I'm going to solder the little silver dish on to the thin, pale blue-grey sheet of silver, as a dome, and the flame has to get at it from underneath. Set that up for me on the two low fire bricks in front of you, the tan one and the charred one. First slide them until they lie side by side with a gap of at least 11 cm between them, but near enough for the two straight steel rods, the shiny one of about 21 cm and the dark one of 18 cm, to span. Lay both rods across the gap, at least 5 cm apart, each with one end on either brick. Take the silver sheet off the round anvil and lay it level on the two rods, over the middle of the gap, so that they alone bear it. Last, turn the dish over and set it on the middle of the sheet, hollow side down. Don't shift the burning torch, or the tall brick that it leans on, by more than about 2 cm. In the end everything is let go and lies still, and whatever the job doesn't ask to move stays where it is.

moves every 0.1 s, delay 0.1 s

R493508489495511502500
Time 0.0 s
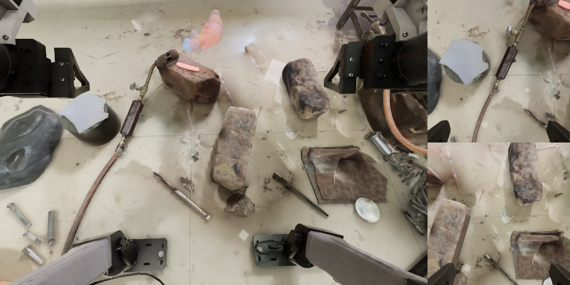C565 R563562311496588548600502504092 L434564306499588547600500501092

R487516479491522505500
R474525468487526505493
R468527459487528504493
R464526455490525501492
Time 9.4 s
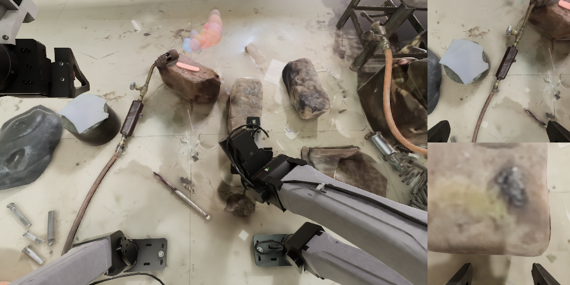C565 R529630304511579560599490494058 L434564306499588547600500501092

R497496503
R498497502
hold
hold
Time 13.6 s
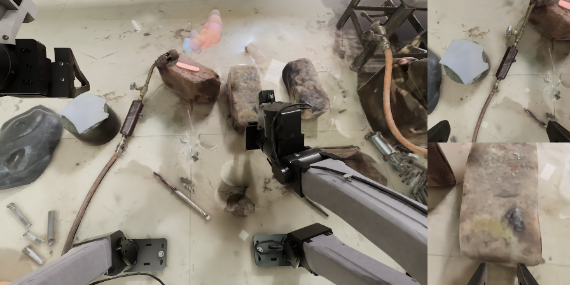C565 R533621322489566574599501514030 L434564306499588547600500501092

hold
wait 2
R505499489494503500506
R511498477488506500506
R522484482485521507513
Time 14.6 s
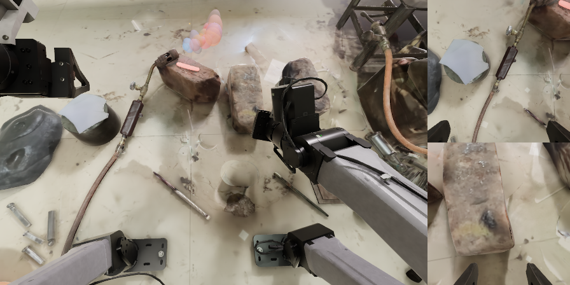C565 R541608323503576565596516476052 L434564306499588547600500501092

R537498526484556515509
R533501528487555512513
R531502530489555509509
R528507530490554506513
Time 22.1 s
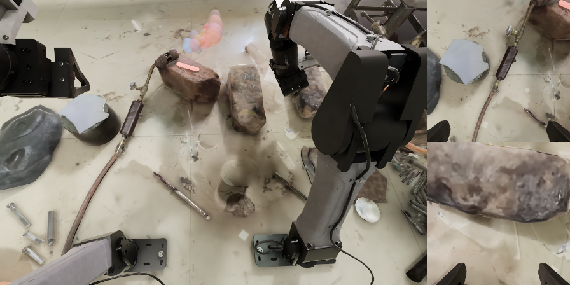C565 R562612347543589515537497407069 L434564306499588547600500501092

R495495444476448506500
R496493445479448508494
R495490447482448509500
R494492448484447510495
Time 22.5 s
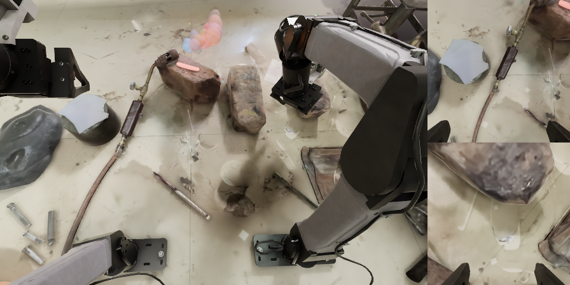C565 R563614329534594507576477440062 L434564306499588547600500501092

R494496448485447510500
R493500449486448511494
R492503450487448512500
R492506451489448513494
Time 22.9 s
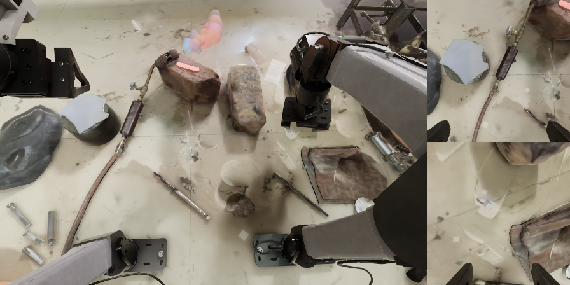C565 R564614311524597502596476488056 L434564306499588547600500501092

R491508451491449513500
R491510452493449514495
R490512454494450515500
R490515455496452515495
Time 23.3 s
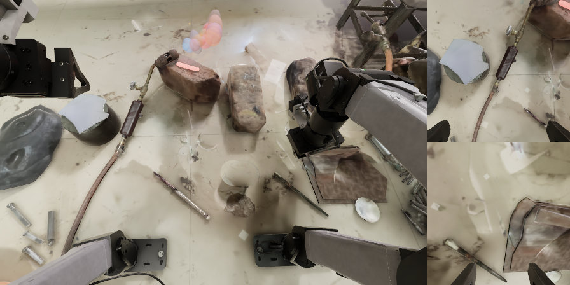C565 R565618295516599497593486535050 L434564306499588547600500501092

R489518455498453515500
R489520457500459515495
R490520460501464515500
R490517469503477512500
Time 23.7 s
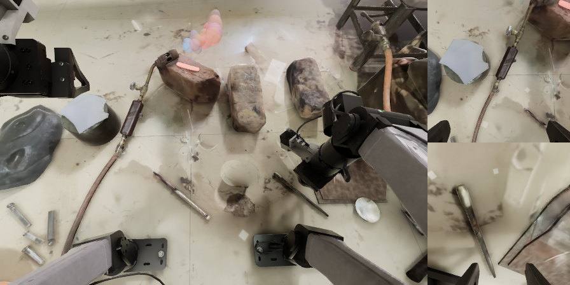C565 R566624279507600494574499568044 L434564306499588547600500501092

R491514476503487510500
R489508488504493508500
R489504496505497507500
R488502500505498506500
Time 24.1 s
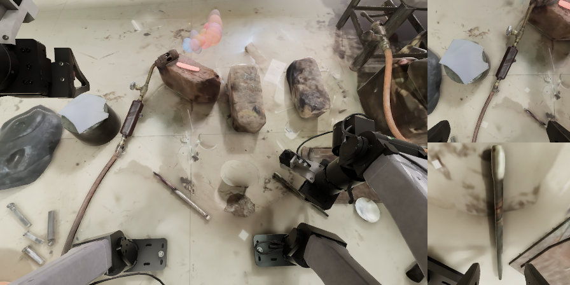C565 R567627273504600493566503575044 L434564306499588547600500501092

R489502500505499506500
R489502499504500506500
R489502499504500506500
R490501500504501505500
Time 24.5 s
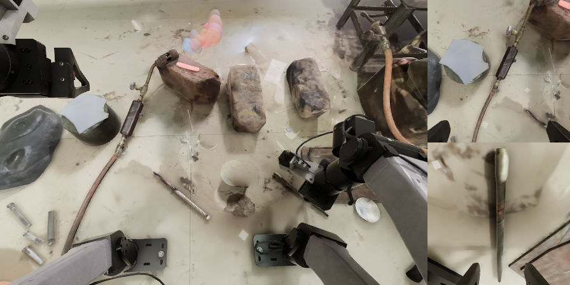C565 R566628273502600495565503576044 L434564306499588547600500501092

R493500501503501504500
R495500500
R498501500
hold
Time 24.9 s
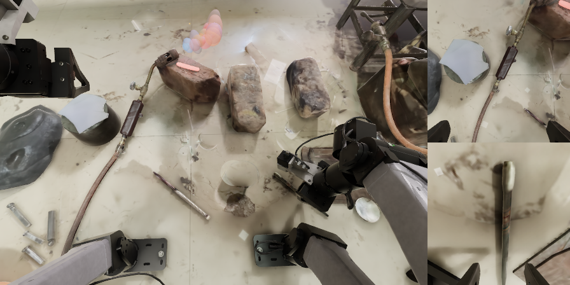C565 R564628273498600497565503576044 L434564306499588547600500501092

hold
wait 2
R501503500500500499495
R502506500500501499495
R502506500
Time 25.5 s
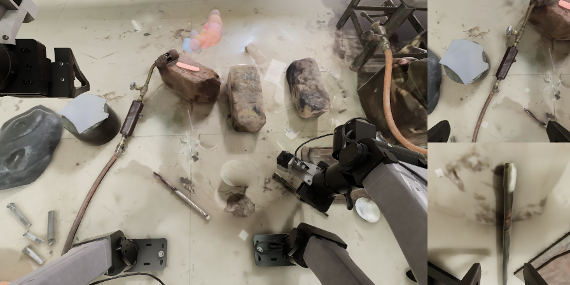C565 R564629273498600497566503575040 L434564306499588547600500501092

R503507500
R503508500
R503508500
R502509500499501499495
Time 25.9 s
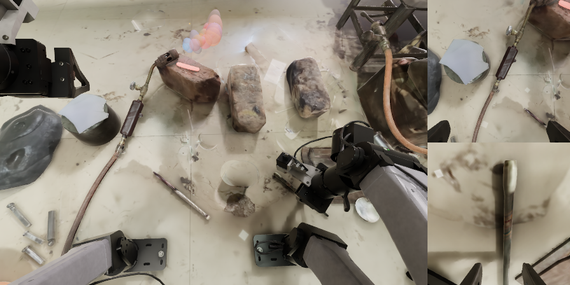C565 R564631272498600498567503575040 L434564306499588547600500501092

R502509501499501499495
R502509500
R502510500
R502510500
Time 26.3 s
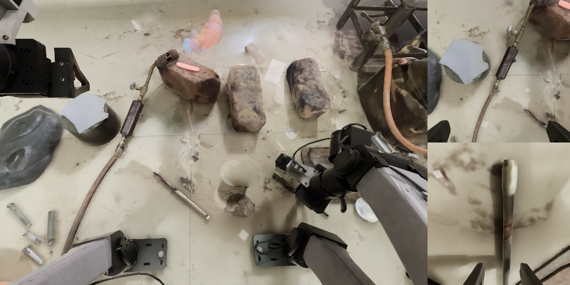C565 R564633273498600499567502575035 L434564306499588547600500501092

R502510499
R502510500
R502510500
R502510500
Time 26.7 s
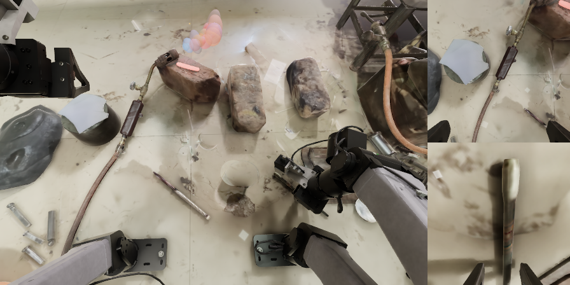C565 R564635273498600499567502574035 L434564306499588547600500501092

R502510499
R502510499
R502509499
R500500500500500500500
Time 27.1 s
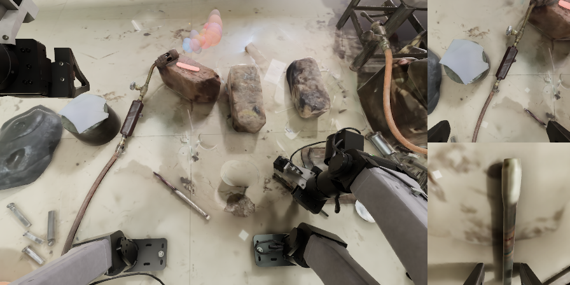C565 R564637273498600499567502574035 L434564306499588547600500501092

R500500500
R500499500
hold
R500500501500500500465
R500500501500500500465
R500500501500500500486
R500500500500500500492
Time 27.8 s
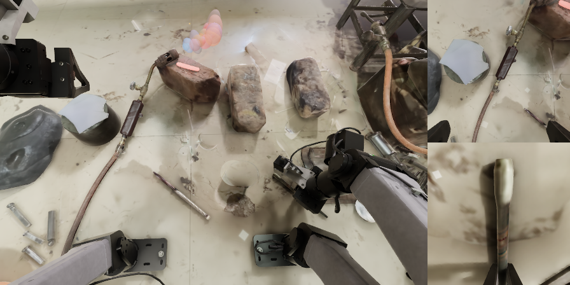C565 R564637273498600499567502574009 L434564306499588547600500501092

R500500500500500500492
R500500500500500500492
R498489496497499501492
R495478491494499502492
R496461507497493501492
R498447526502487500492
R498445548506480499492
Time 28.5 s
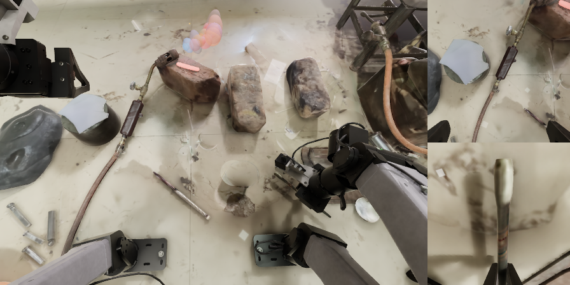C565 R564628277499600500564501577009 L434564306499588547600500501092

R496450559506476499492
R494460563505475499492
R494463567505475498492
R494468570506476498492
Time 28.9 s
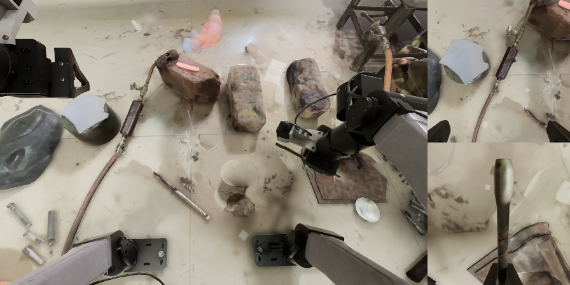C565 R564614298500600509545492589009 L434564306499588547600500501092

R493472573507477498492
R493479574507478498492
R493483575507478497492
R492487577507479497492
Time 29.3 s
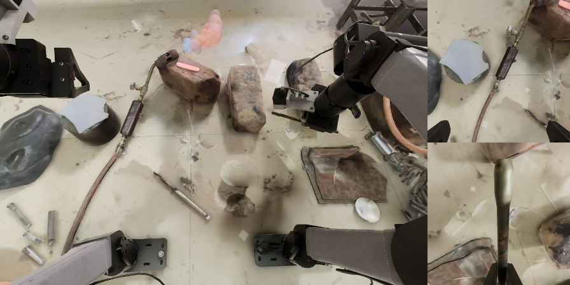C565 R563606322500599516526485595009 L434564306499588547600500501092

R492490578506479497492
R492492578507480497492
R491493577506481497492
R491498574507483497492
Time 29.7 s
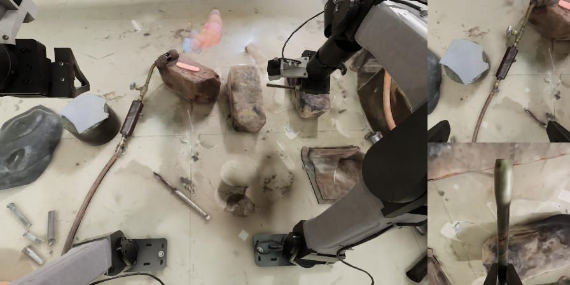C565 R562604348500597524508476597009 L434564306499588547600500501092

R491502573507485497492
R492514561507488497492
R493524551506491498492
R493528530504494499492
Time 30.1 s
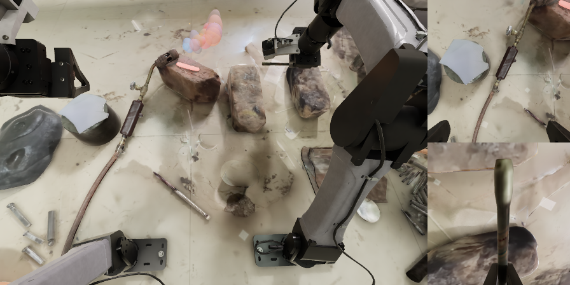C565 R562607367499596530498470595009 L434564306499588547600500501092

R494525521504496499492
R494519510503497500492
R493520501500497500492
R493514501
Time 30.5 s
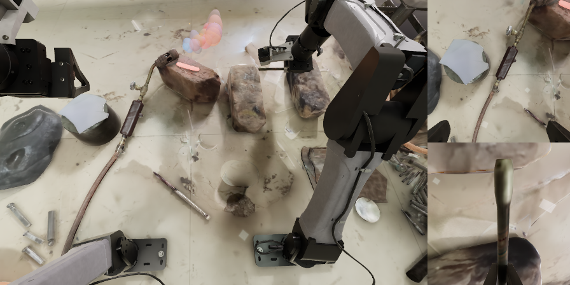C565 R561615369499596528496472596009 L434564306499588547600500501092

R494504504502497500492
R494498508504497500492
R494497508504497500492
R494497507503497500492
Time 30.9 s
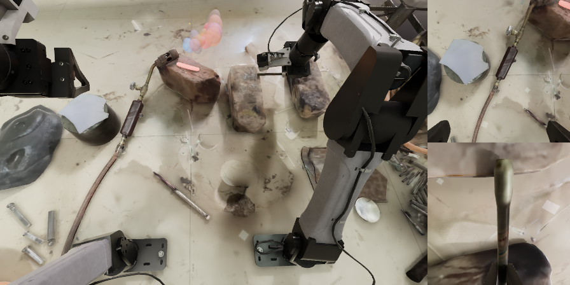C565 R561617369499596528496472596009 L434564306499588547600500501092

R494497506503498500492
R495497505503498500492
R496498504
R498498502
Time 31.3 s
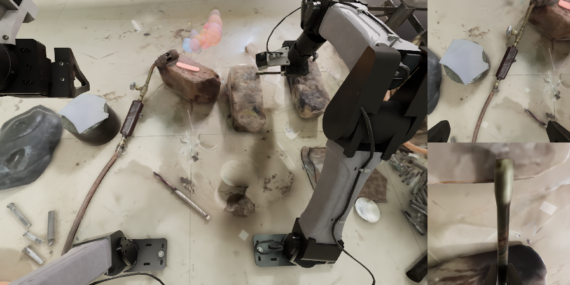C565 R560617370498596530494470595009 L434564306499588547600500501092

R500498501
R501497500
R501498500
R501498499
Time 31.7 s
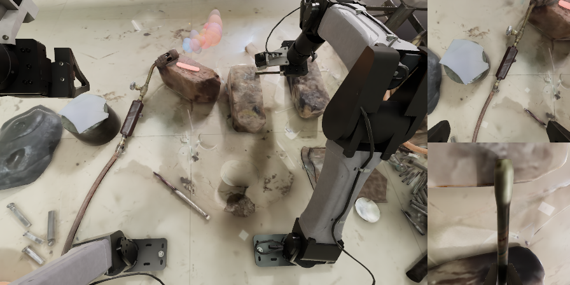C565 R560617370498595530494470595009 L434564306499588547600500501092

R501498499
R501498499
R501497500
R500497500
R501497500
R501497500
R500497500
R500497500
R500497500
R500497500
R501498500
hold
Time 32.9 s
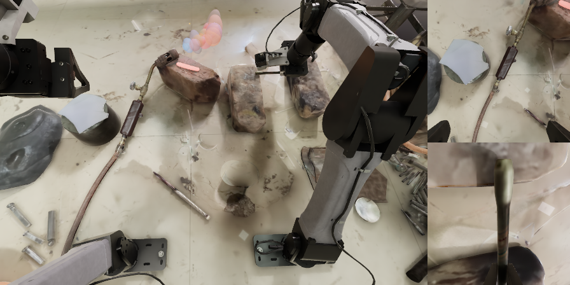C565 R560617370498595530494470595009 L434564306499588547600500501092

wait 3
R500502501
R499504502
R500505501
R500506500
R500506498499500500520
R500506496498500500520
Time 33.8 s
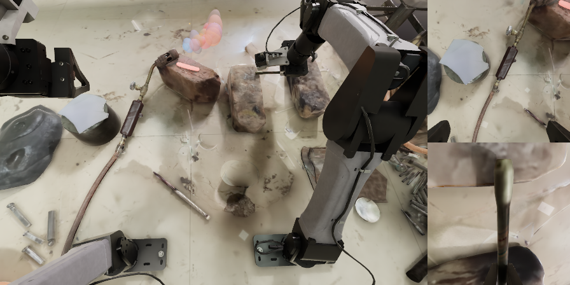C565 R560618370498595530494470595011 L434564306499588547600500501092

R500495489496500500522
R500487481494501500507
R498468479495504501505
R498451479497507502500
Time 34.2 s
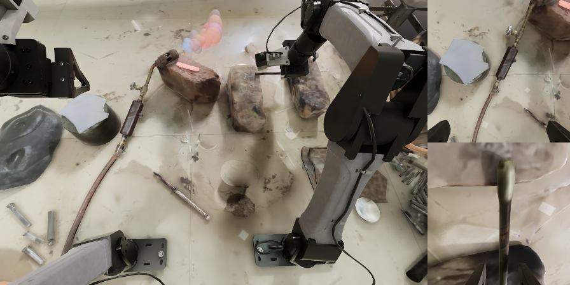C565 R560614367498596529494471596033 L434564306499588547600500501092

R483455473499516506500
R467469463498524510500
R452495448493526512500
R445515442489526512500
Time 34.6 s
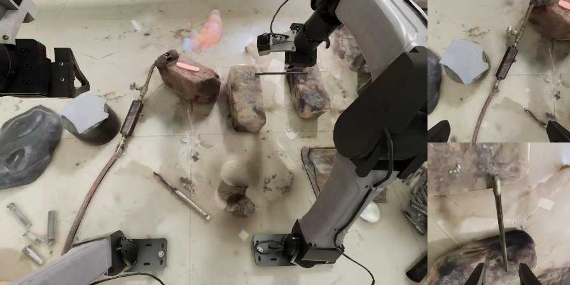C565 R551598358495594533510468594034 L434564306499588547600500501092

R447526441486526511500
R451525444487526509500
R453520447489526507500
R453517447490525506500
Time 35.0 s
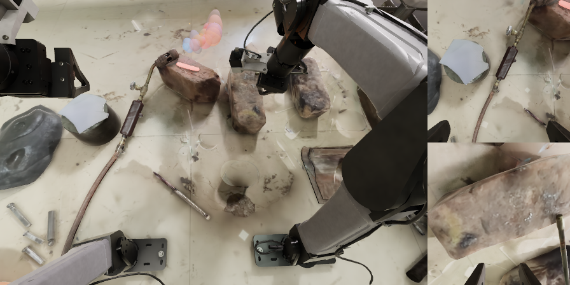C565 R533604337491598520530484594034 L434564306499588547600500501092

R454517447490524504500
R454518447490523503500
R455520448490521501505
R455521448490521500505
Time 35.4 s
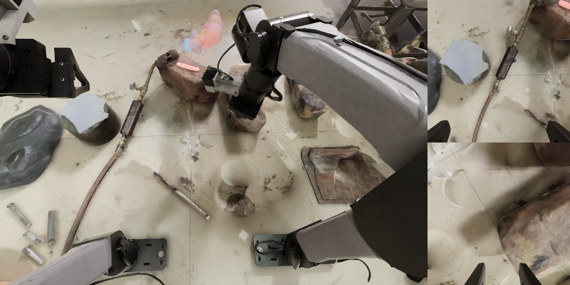C565 R515608319488599512544495590036 L434564306499588547600500501092

R455523449491520498500
R456525450492519497500
R456527451493519496500
R457529451493518495500
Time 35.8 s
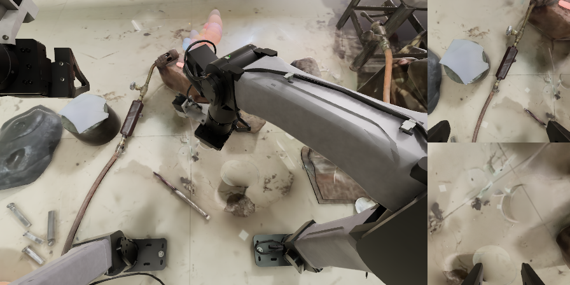C565 R498613300488599504552503585038 L434564306499588547600500501092

R458532453494518493500
R460538454494517491500
R467543459494514489500
R473542464496512488500
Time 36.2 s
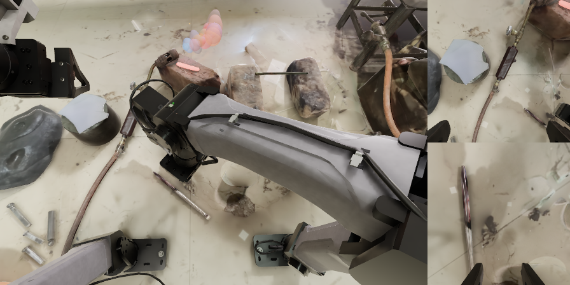C565 R482619283490599499559507581038 L434564306499588547600500501092

R481534476498508490500
R486528485500505491500
R493520496501504493500
R497515503502504494500
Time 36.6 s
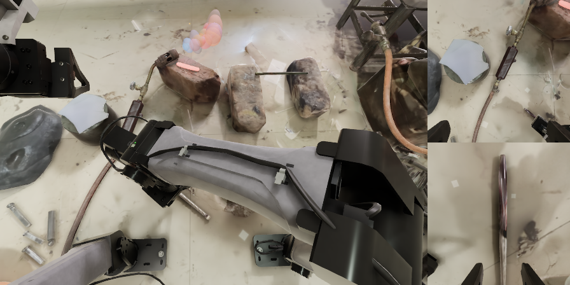C565 R476625274494600496561507579038 L434564306499588547600500501092

R499512506502503494500
R500512506502502494500
R500512506502502494500
R502514505501502493500
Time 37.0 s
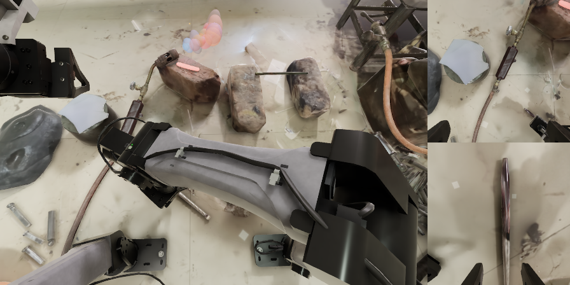C565 R476625275494600497562506578038 L434564306499588547600500501092

R502512504501502494500
R503508502501501496500
R502502500
hold
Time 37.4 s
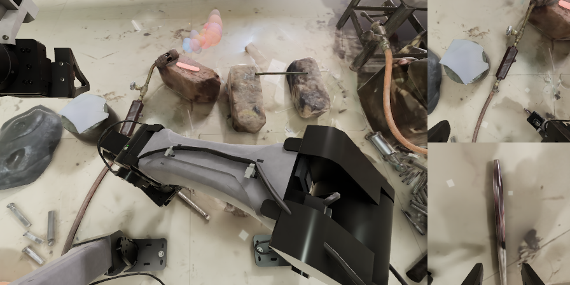C565 R476628276499600498564502577038 L434564306499588547600500501092

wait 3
R502503499499499499500
R503506499
R503507498499498499500
R504510498499497499500
R504512497499496499500
R505514497499496499500
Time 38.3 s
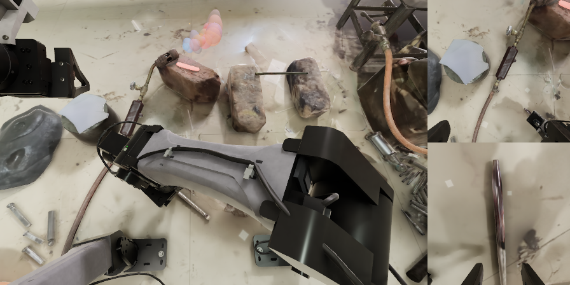C565 R476628276499600498564502577038 L434564306499588547600500501092

R506517496499496499496
R506518496499496499500
R505517496499496499500
R504517497499496499500
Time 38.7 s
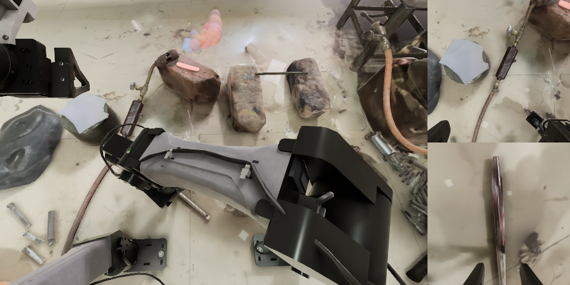C565 R476631275499600498563502578035 L434564306499588547600500501092

R504517497499496500500
R504517497499497499500
R504517497499497499500
R504517497499497499500
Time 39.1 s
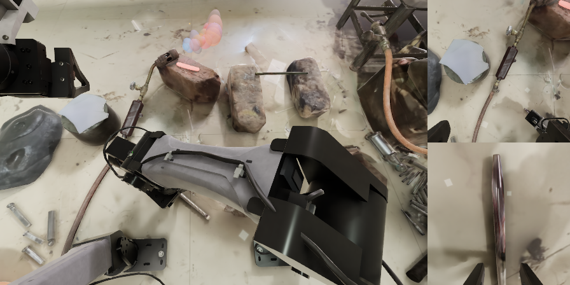C565 R476633276499600498562502578035 L434564306499588547600500501092

R505516497499497499500
R505516497499497499500
R505517497
R505516497
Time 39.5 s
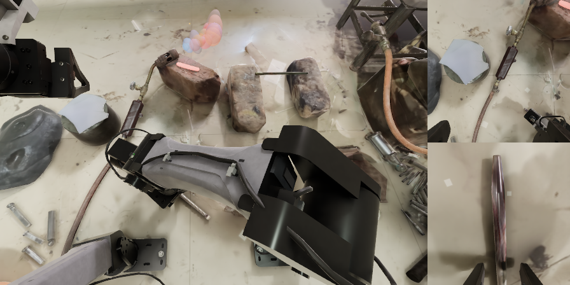C565 R476636276499600498562502578035 L434564306499588547600500501092

R505517497
R505517497
R505516497
R500500500500500500500
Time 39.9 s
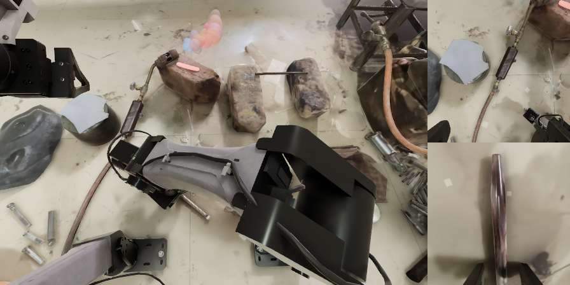C565 R476637275499600498562502578035 L434564306499588547600500501092

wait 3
R499501501500500501465
R499501500500500501465
R499501500500500501486
R499501500500500501492
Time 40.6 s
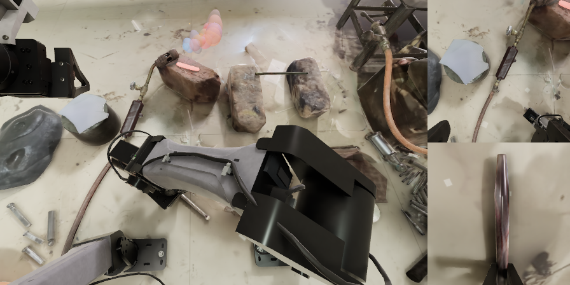C565 R476637276499600498562502578009 L434564306499588547600500501092

R499501500500500500492
R499501500500500500492
R505491498499498498492
R511481495498496495492
R519464501498491496492
R525450508498486497492
R537443521499481500492
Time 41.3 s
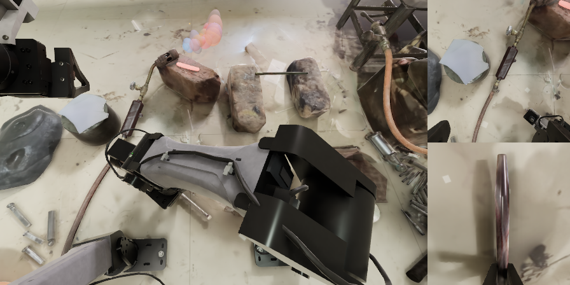C565 R478633276502600497558501581009 L434564306499588547600500501092

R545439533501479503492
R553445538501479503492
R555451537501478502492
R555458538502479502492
